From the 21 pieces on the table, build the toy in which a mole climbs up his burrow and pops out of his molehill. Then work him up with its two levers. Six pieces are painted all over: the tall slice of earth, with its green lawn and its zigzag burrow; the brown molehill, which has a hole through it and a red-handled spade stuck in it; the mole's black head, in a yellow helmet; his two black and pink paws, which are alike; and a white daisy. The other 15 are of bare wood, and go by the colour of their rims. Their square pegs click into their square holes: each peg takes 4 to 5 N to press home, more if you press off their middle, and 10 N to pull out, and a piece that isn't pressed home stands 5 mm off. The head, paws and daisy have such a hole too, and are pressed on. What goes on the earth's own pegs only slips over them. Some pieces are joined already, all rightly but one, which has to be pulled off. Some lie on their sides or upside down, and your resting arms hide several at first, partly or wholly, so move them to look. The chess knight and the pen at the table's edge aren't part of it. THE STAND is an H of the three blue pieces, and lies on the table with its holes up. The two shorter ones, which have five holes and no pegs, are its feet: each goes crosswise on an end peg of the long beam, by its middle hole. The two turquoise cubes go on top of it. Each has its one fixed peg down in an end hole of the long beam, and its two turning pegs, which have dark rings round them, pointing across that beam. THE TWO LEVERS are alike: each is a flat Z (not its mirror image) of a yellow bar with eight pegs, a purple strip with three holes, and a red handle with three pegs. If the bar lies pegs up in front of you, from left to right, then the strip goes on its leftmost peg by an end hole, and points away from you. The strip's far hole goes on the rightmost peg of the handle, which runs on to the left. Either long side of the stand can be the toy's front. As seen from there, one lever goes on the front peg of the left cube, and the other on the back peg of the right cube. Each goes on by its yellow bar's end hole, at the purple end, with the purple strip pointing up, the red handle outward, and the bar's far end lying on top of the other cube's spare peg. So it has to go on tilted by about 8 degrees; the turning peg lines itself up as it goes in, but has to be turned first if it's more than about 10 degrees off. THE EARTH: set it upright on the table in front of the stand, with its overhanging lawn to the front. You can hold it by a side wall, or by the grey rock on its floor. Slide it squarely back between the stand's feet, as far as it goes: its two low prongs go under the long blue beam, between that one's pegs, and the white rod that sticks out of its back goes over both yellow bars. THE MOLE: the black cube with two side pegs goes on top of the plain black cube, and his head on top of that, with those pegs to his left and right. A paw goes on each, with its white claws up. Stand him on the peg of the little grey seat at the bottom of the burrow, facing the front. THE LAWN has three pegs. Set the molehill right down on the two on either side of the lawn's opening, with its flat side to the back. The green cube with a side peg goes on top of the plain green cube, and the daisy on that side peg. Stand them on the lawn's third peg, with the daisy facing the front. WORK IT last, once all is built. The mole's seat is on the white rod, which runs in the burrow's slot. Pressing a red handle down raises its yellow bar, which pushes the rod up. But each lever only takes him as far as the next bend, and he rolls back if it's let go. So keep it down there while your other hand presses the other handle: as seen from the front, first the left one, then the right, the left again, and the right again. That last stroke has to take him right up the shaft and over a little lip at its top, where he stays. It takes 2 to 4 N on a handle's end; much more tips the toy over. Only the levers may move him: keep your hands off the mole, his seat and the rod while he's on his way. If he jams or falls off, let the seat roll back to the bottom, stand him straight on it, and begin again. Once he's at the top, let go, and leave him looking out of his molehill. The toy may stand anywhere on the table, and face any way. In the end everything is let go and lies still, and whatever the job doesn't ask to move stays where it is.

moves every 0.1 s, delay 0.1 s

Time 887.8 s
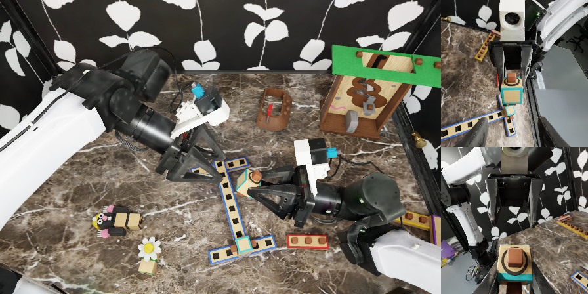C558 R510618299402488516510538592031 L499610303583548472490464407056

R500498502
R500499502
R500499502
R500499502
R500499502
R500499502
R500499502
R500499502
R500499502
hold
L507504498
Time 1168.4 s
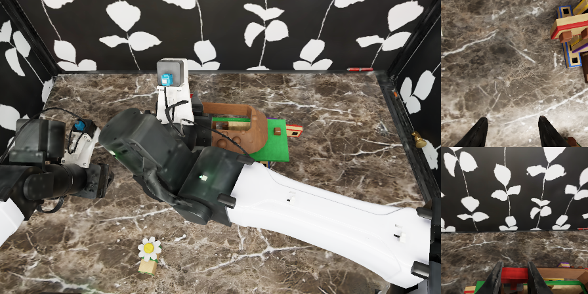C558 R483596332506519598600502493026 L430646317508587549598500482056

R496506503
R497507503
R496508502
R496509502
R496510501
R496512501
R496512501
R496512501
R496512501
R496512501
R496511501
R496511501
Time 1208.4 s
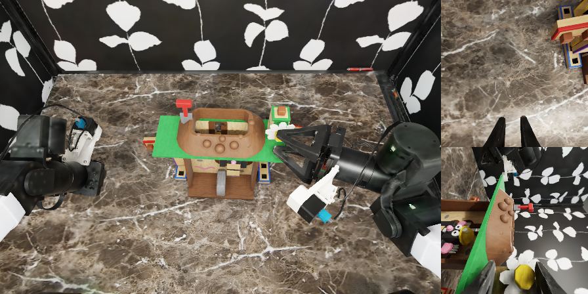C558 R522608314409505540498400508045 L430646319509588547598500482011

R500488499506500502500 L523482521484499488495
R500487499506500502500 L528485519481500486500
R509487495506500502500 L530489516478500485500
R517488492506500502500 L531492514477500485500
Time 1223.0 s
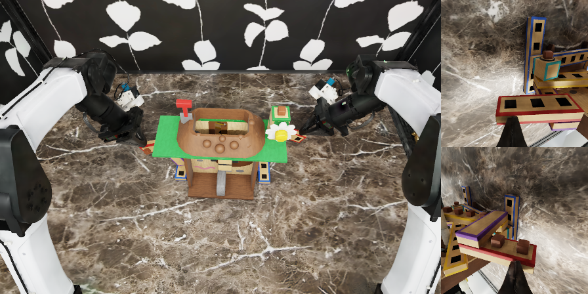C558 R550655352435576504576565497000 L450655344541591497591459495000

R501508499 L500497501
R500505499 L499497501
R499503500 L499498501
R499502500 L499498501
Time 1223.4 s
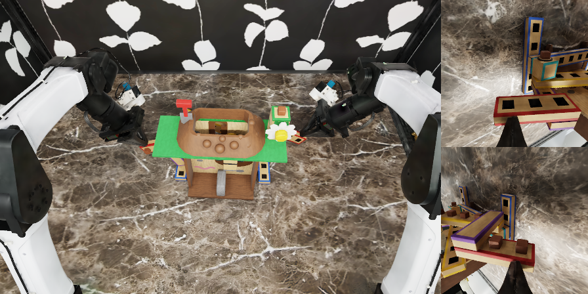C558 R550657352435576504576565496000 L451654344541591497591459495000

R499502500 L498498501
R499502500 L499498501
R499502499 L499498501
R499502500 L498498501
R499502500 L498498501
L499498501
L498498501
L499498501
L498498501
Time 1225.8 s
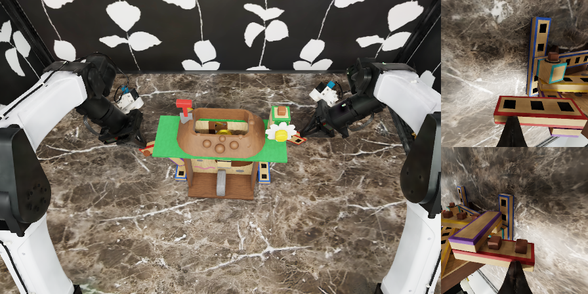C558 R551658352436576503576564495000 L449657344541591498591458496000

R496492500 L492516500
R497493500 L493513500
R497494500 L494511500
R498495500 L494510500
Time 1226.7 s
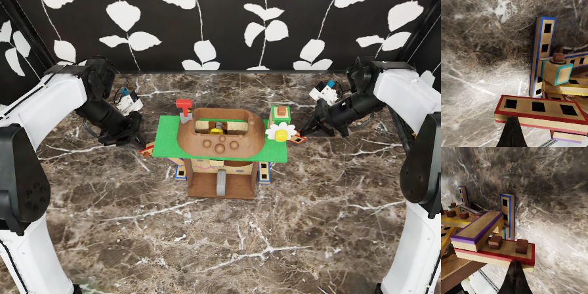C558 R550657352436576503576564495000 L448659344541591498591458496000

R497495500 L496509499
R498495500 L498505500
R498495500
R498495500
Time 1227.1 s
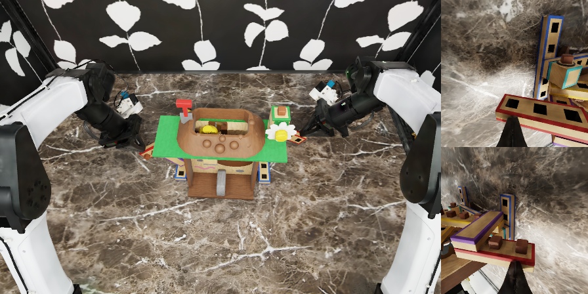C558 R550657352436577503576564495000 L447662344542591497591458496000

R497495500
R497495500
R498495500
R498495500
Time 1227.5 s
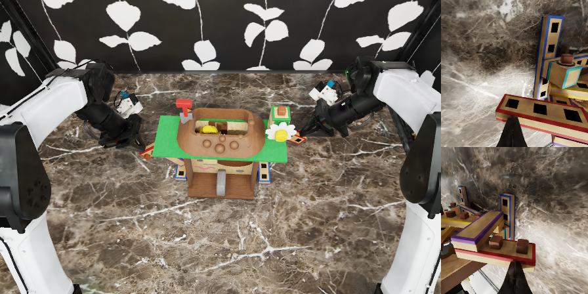C558 R550657352436577503576564495000 L447662344542591497591458495000

R498495500
R498495500
R498495500
R500498500 L500498500
R501501500 L499497500
R502505500 L499497500
R504509500 L499497500
R505513500 L500495500
R505517500 L501492500
R506519500 L502490500
R505521500 L502488500
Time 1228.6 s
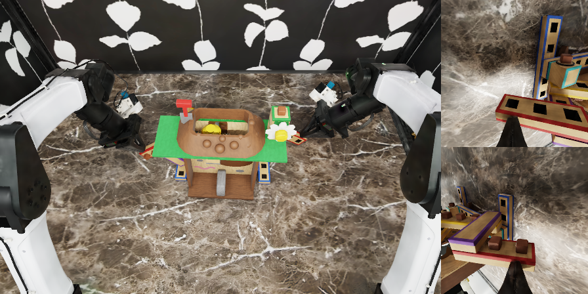C558 R551658352436577503576564495000 L447662344542591497591458495000

R504518500 L501488500
R504519500 L501488500
R504520500 L501488500
R504521500 L501487500
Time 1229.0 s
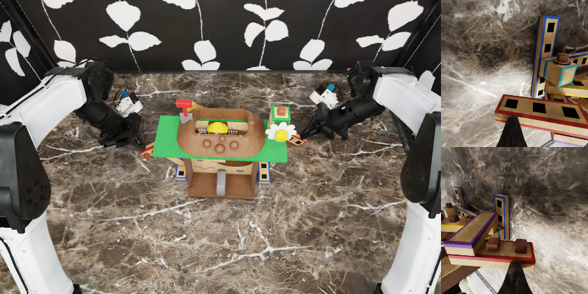C558 R551660352436577503576564495000 L448661344543590497590457495000

R504522500 L502486500
R503522500 L502486500
R502521500 L502486500
R502519500 L501487500
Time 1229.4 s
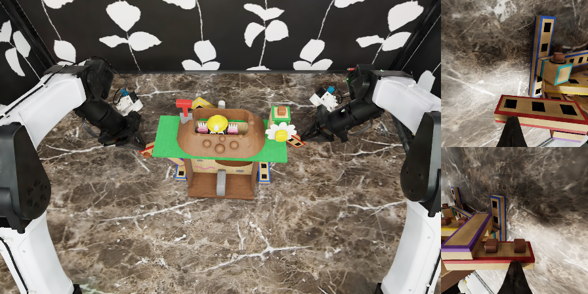C558 R552663352436577503576564495000 L448659344544590497590456495000

R502517500 L501489500
R501515499 L501490500
R501514499 L501490501
R501514499 L501490500
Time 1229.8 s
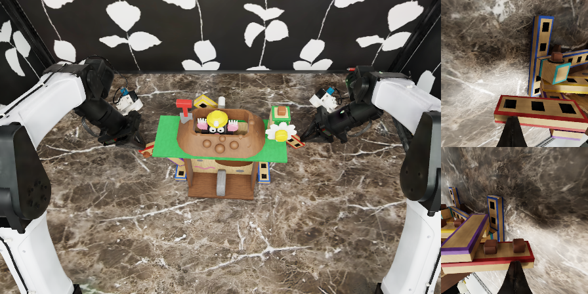C558 R552664352436577504576564495000 L448659344544590497590456495000

R501513499 L501490501
R501513499 L501490500
R501513499 L501490500
R501513499 L501490501
R501513499 L501490501
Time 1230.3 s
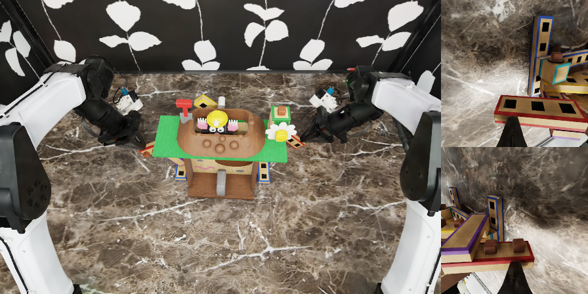C558 R552664352436577504576564495000 L448659344544590497590456495000

R501512499 L501490500
R500509499 L500490500
R500505499 L500491500
L500491500
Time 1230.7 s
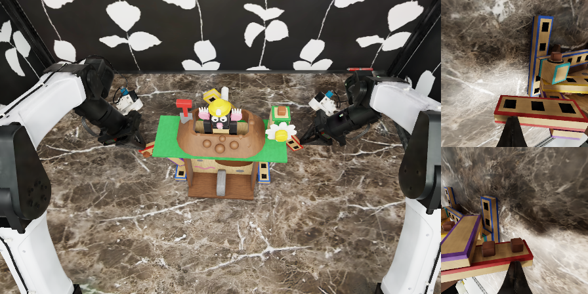C558 R553667352436576503576565495000 L448659344544590497590456495000

R499497499 L500491500
R499497499 L501491501
R499497499 L501491501
R500497499 L500491500
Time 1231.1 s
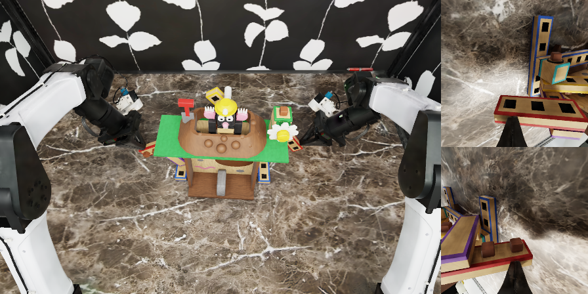C558 R553668352436576503576565496000 L448658344544590496590456496000

R500497499 L500492500
R499497499 L500492501
R499497499 L500492500
R499497499 L500492500
R499497499 L500492501
R499497499 L500492501
R500497499 L500492501
R500497499 L500492501
R500498499 L500492501
R499497499 L500493500
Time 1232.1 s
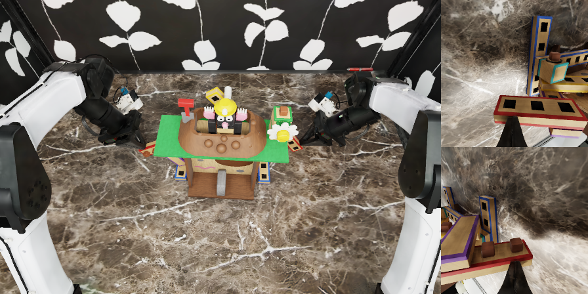C558 R553668352436576503576565496000 L449658344544590496590456496000

R500497499 L499495501
R500497499 L498496501
R500497499 L498496501
R500497499 L498496501
R500497499 L498496501
R499497499 L498496501
R500498499 L498496501
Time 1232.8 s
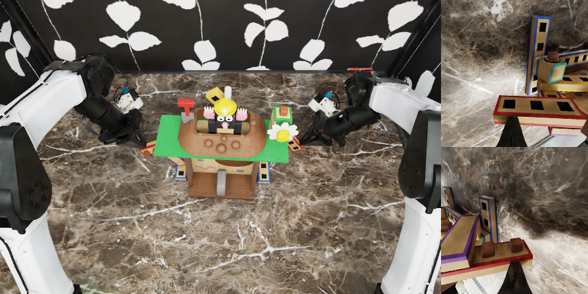C558 R553668352436576503576565496000 L449657344543590496590457496000

R499498499 L498497501
R500497499 L498498501
R500498499 L498500500
R499498499 L498500500
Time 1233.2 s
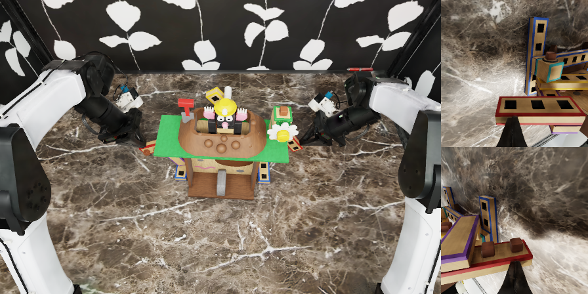C558 R553668352436576503576565496000 L449656344543590497590457496000

R499497499 L498500500
R500491499 L499497500
R501485499 L500493500
R499480499 L502491500
R499475499 L503489500
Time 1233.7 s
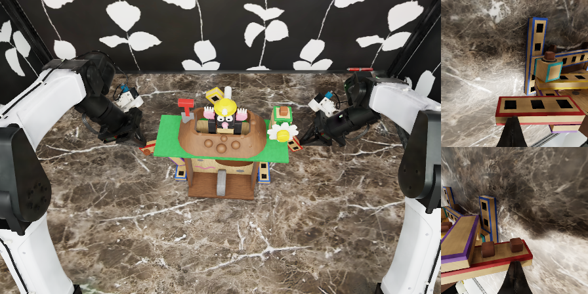C558 R553668352436576503576565496000 L450655344543590497590457496000

R498472499 L503490499
R496469500 L503491499
R495466502 L503492499
R495463502 L503492499
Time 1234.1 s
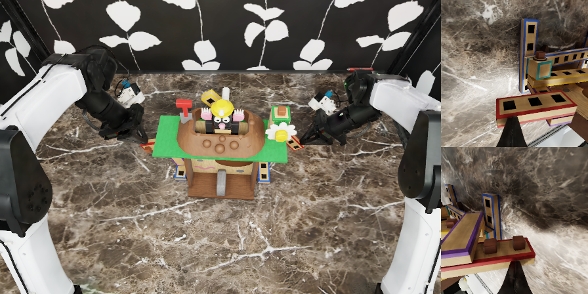C558 R552665352435576501576565494000 L451652344543590498590457495000

R494462502 L503489499
R493460502503501500500 L503486499
R491459502504501500500 L500476499
R490460502504501500500 L497469498
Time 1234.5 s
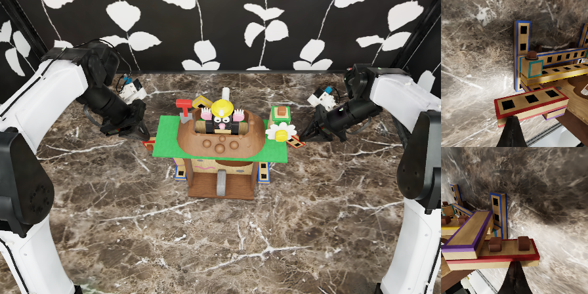C558 R551661352435576500576564494000 L453648344543590498590457495000

R492465502503501500500 L496476497
R492467502503501500500 L496490494497500501500
R491467501 L495503492495499501500
R491465501503501500500 L496505494496499501500
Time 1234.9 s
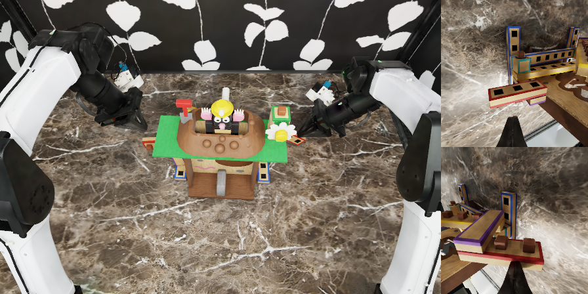C558 R549657352435576500576564494000 L453640345543590500590458494000

R490461501504501500500 L496505497
R493459501504501500500 L496505498
R497460501504501500500 L496505499
R501463501503501500500 L496505499
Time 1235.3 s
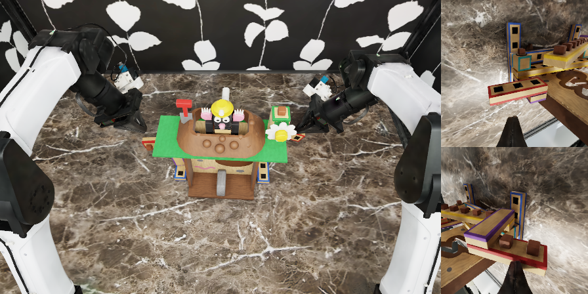C558 R546653352435576500576564495000 L453640344542591499590458495000

R504465500503502500500 L497504499
R505468499502502500500 L498504499
R505471498 L498504499
R505469500503502499500 L497504499
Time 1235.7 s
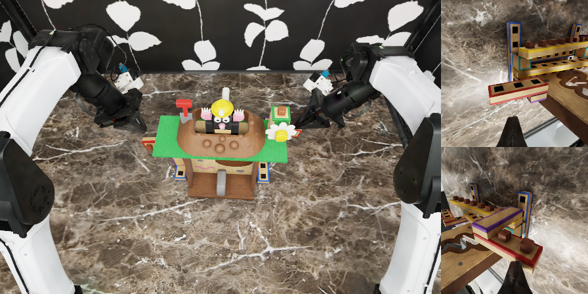C558 R545648352435576500576565495000 L453640344542591498591458495000

R505471500503502499500 L497504500
R505475500503502500500 L497504500
R505478500503502500500 L497504499
R505480500503502499500 L497504500
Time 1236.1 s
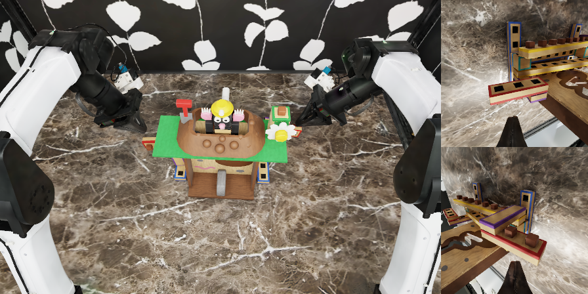C558 R545646352435576499576565495000 L453640344542591498591458495000

R504480501504502499500 L497504500
R504480501504502500500 L498504500
R505480502504502499500 L498504500
R505480502504502499500 L498504500
R505480502504502499500 L497504500
R505480502504502500500 L497504500
R505480502504502500500 L498504500
R504481501504502500500 L498504500
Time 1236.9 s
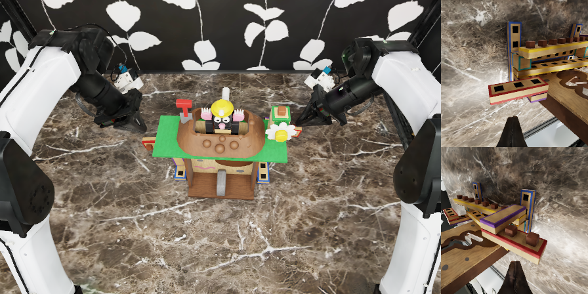C558 R545645352435576499576565495000 L453640344542591498591458495000

R503482500503501499500 L498504500
R503482501503501500500 L499504499
R503482501504501499500 L499504499
R503483501504501500500 L499504499
R503485500503501500500 L499504499
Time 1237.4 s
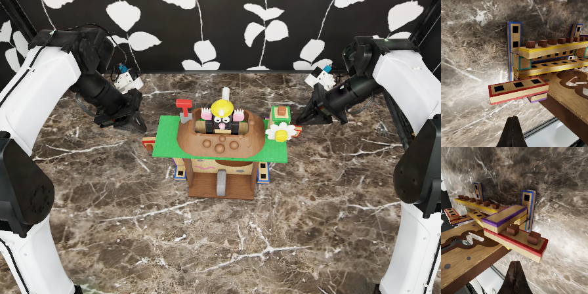C558 R545644352435576500576565495000 L453640344542591498591458495000

R503485500503501499500 L499504499
R503485500503501499500 L499504499
R503485500503501500500 L499504499
R504485501503502500500 L499504500
R503485501503501500500 L499503500
R503485500503501499500 L500502501
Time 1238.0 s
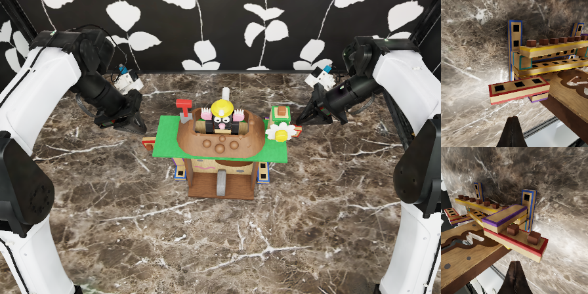C558 R545644352435576499576565495000 L453641344542591498591458495000

R503485500503501500500 L500502501
R503485501504501500500 L500502501
R503485501504501500500
R503485501504501499500
R503485501504501500500
R503485501504501500500
R503485501504501499500
R503485501504501499500
R514481501507501500540 L488498501503500500540
R526478501510501499540 L478495501507500500540
R525478501510501499540 L478494502507500500540
R526478500511501500531 L476487503510501500531
R522481498510500500524 L479482505513502500524
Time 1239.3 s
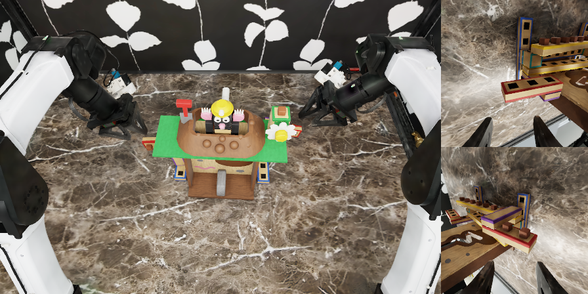C558 R551642353435576504576565497053 L448643343542591498591458497053

R521483498510499500509 L480483503512503500509
R518483500510499500500 L481484503511502500500
R516483501510499500500 L485486504510502500500
R511484500508499500500 L490489502508503500500
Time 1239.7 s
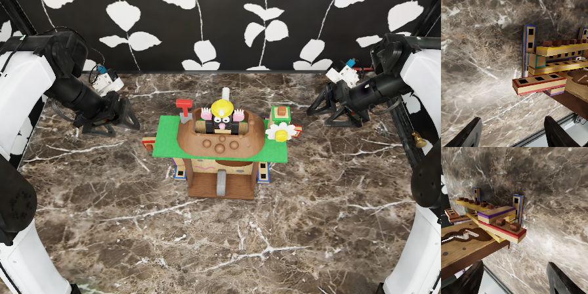C558 R557641352436576508577564500069 L442640343542591504591459494069

R509484500508500500500 L492489502508503499500
R509484500508500500500 L491489502508502499500
R511483500508500501500 L490488502508501499500
R512482501508500501500 L490487503508501499500
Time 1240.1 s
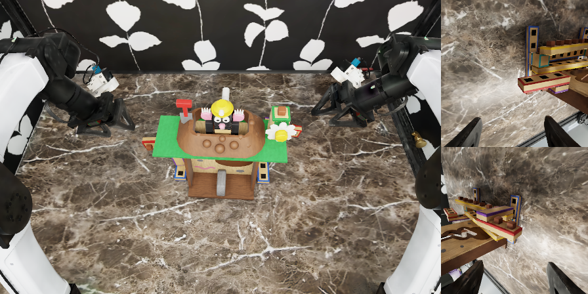C558 R559640352436576510577564503069 L439640343541591506591459493069

R511483501508500501500 L492486503508502499500
R506484500507500501500 L496488502507502499500
R503484500506500501500 L498489502506502499500
R501484500505500501500 L500489502505502499500
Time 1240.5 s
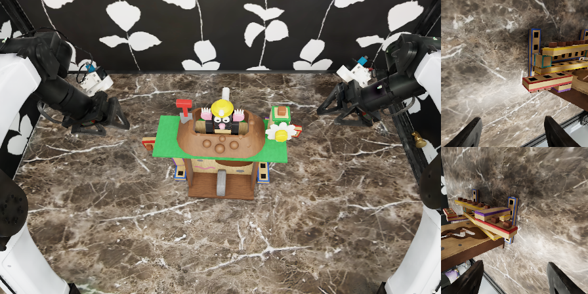C558 R562639353436576512577564505069 L437639343541591509591460491069

R501485500505500501500 L500489502505501499500
R501485500505500501500 L500489502505501499500
R501485500505500501500 L499489502505501499500
R501485500505500501500 L499489502505501499500
R501485500505501501500 L500489502505501499500
R501487500504501501500 L500489502505501499500
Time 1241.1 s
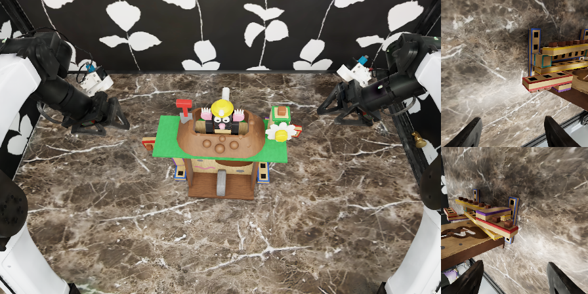C558 R562638352436576513577564506069 L437639343541591509591460491069

R502491500503501501500 L500489502505501499500
R502497501 L500489502505501499500
R502499501 L500489502505501499500
L500490502505501499500
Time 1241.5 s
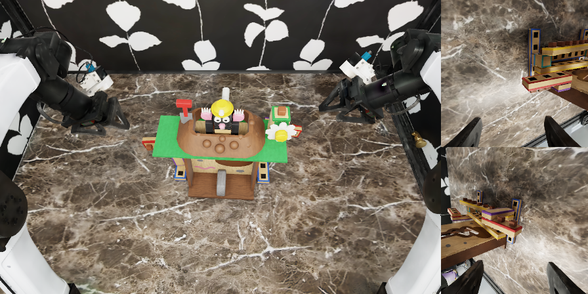C558 R562636352436575515576564507069 L437638343541591509591460491069

L500493502503501499500
L500497502
hold
hold
